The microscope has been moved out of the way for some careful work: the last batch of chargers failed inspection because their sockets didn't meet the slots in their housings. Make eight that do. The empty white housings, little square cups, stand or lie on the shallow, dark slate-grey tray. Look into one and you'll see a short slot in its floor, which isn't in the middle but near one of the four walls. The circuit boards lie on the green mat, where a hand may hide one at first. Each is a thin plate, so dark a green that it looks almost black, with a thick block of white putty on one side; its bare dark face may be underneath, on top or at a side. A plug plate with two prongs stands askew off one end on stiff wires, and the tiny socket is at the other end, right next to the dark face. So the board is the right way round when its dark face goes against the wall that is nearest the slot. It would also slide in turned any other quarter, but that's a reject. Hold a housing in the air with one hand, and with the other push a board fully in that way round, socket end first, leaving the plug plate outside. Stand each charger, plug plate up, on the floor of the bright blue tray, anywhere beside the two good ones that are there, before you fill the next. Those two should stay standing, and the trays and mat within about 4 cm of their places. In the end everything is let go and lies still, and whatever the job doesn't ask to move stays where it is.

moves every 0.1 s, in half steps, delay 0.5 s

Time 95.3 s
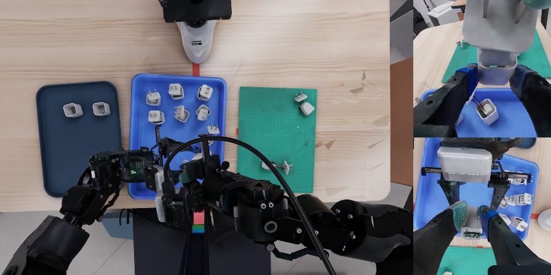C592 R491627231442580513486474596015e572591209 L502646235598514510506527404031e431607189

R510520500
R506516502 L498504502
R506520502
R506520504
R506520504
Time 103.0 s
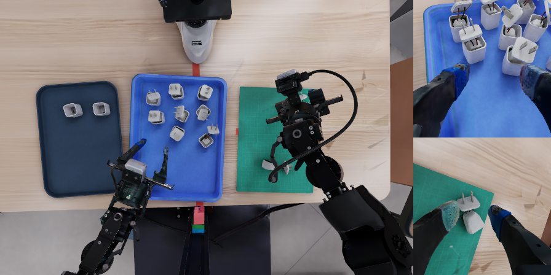C592 R563666274530581550583452529035e567600204 L465666247526542587596497473052e434609163

L432504545496472502500
L460510534498480500500
L473516527498484500500
L487510517500490498500
L496500510
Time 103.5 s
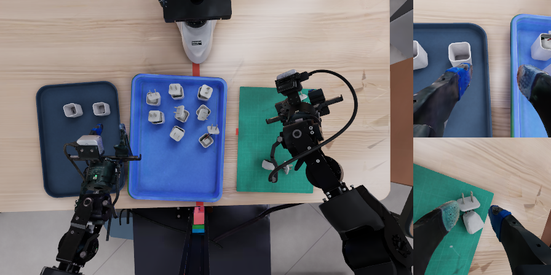C592 R563666274530581550583452529035e567600204 L439665259495550586600499506046e433609167

L498498506
L496498504
L496498504
L498496504
hold
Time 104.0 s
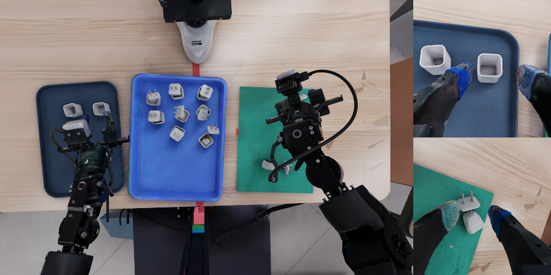C592 R563666274530581550583452529035e567600204 L434668263486552584599499517046e436612172

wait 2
R504518508500500498495 L498520504
R505536518498500496495 L498540508
R507546516 L498550508
R510544510 L504546510
R512536505 L504534510
R508530502 L504526508
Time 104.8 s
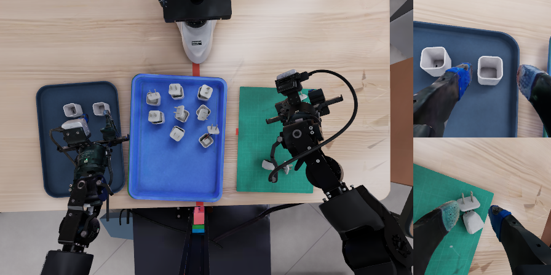C592 R563666275531581550583451528034e566601205 L433668264485550585598499518046e437612174

R502520502 L504514508
R500514500 L504510504
R500508500 L504504504500502502488
R498504498 L504504500498502502488
L504502500500502502493
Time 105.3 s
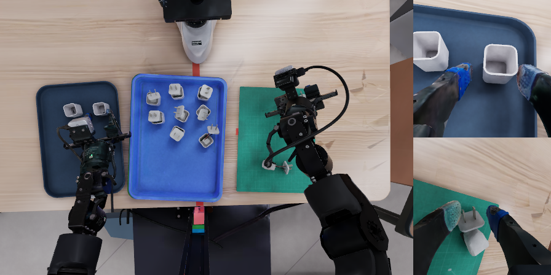C592 R565675278532581550582451528031e559603208 L431678266484551584598499519046e441614179

hold
L504502498
hold
R500502498498500500470 L502502498498502500465
R500502500500500500470 L500502498498502500465
